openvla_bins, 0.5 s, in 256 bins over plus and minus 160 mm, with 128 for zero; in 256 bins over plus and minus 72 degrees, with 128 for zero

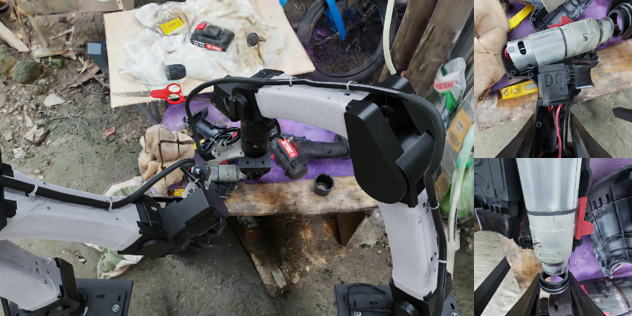R 39 27 775, 2 55 83, -1 -83 55, 34. L -83 118 740, 17 -6 98, 95 26 -15, 43. Camera 703, 0 -56 -83

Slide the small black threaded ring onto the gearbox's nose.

127 133 133 128 128 128 0 128 128 128 128 128 128 0
